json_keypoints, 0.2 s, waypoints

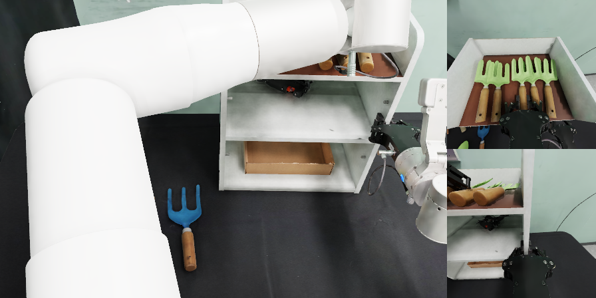R 553 -149 216, 98 -5 -21, -5 -100 0, 11. L 598 -11 346, 77 -5 -64, -5 -100 1, 20. Camera 0 197 719, 69 -5 -72, -4 -100 3
{"right": {"points": [436.0, -143.8, 241.6, 553.9, -133.9, 216.2, 552.5, -165.0, 216.3]}, "left": {"points": [505.0, -5.5, 422.5, 596.4, -31.6, 346.5, 598.6, 8.8, 346.0]}}

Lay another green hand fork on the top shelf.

{"right": {"points": [436.0, -144.0, 241.5, 553.7, -139.5, 216.2, 552.7, -159.5, 216.2]}, "left": {"points": [504.9, -6.7, 420.7, 596.8, -22.7, 344.5, 597.9, -2.8, 344.3]}}
